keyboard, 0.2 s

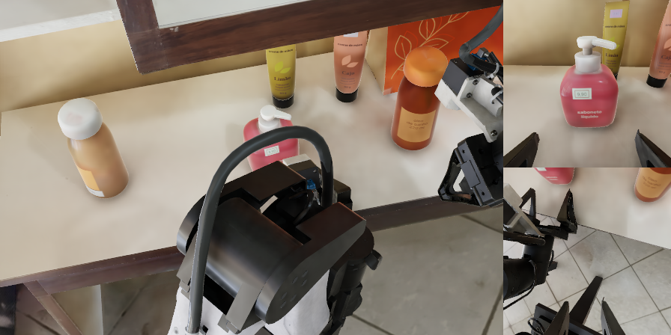R 177 603 375, -41 89 21, 85 29 44, 27. L -9 728 467, -29 12 95, 96 4 28, 91. Camera 759, -6 82 56, 100 7 0

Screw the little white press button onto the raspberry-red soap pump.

R> x1 L> d1 r1
